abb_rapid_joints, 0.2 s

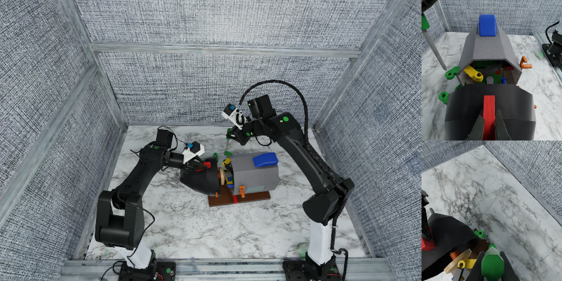R joints 29 117 130 -60 -18 -19, 432 -2 293, 41 58 -70, 82 -58 0, 18. L joints -8 96 74 -41 65 61, 336 100 215, 5 -93 -38, -100 -6 1, 11. Camera -92 98 900, 63 -3 -78, -1 -100 3
T_ROB_R: MoveAbsJ [29.0,117.0,129.8,-60.1,-17.8,-18.8], vmax, fine, tool0;
T_ROB_R: g_MoveTo 17.6;
T_ROB_L: MoveAbsJ [-7.6,96.5,73.8,-41.1,65.1,60.6], vmax, fine, tool0;
T_ROB_L: g_MoveTo 10.9;

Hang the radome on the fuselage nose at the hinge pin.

T_ROB_R: g_MoveTo 4.7;
T_ROB_L: MoveAbsJ [-9.3,94.9,71.5,-35.8,62.9,56.6], vmax, fine, tool0;
T_ROB_L: g_MoveTo 0.0;
